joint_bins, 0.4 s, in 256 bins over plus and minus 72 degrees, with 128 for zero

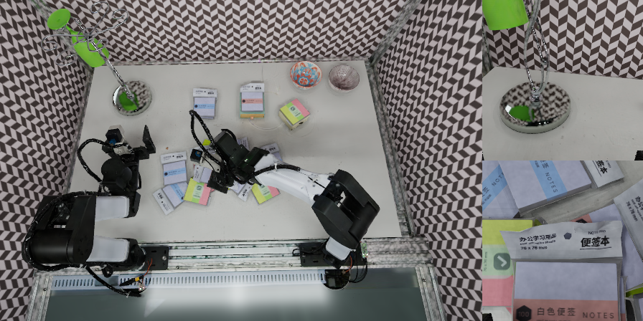R joints 50 105 69 -22 -12 -22, 261 57 71, 16 52 -84, 96 -28 1, 94. L joints -2 90 14 72 -7 -2, 377 316 135, 99 10 -9, 10 -99 4, 95. Camera 3 -25 891, 34 0 -94, -2 -100 0

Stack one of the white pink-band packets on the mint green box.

128 129 128 129 129 129 254 128 128 128 128 128 128 255
